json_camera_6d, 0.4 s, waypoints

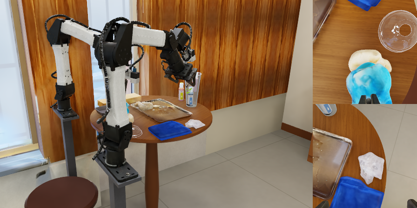R 121 -93 1203, 39 58 72, 78 20 -59, 79. L -150 -36 1283, 31 94 17, -42 30 -86, 5. Camera 518, 0 -95 -32
{"right": {"position": [0.121, -0.093, 1.203], "rotation": [0.486, -0.790, 0.373, 0.782, 0.203, -0.589], "gripper": 0.079}, "left": {"position": [-0.150, -0.036, 1.283], "rotation": [0.854, -0.190, -0.484, -0.419, 0.298, -0.857], "gripper": 0.005}}

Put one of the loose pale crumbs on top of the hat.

{"right": {"position": [0.121, -0.093, 1.203], "rotation": [0.487, -0.789, 0.375, 0.781, 0.202, -0.590], "gripper": 0.080}, "left": {"position": [-0.146, -0.022, 1.286], "rotation": [0.856, -0.183, -0.483, -0.421, 0.292, -0.859], "gripper": 0.000}}
